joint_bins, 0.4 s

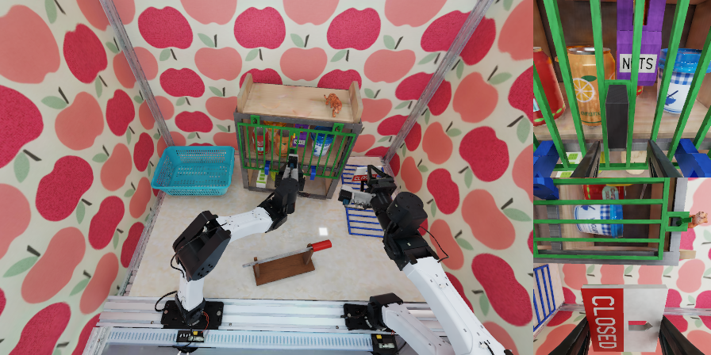R joints 14 51 44 5 5 -90, 344 -251 334, 99 10 -5, 5 1 100, 61. L joints -48 110 73 36 -39 -1, 448 -27 258, 99 -15 -2, -15 -99 -1, 41. Camera -94 55 867, 62 1 -78, 2 -100 0

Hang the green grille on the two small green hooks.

181 161 150 135 188 132 56 132 99 101 109 139 123 114
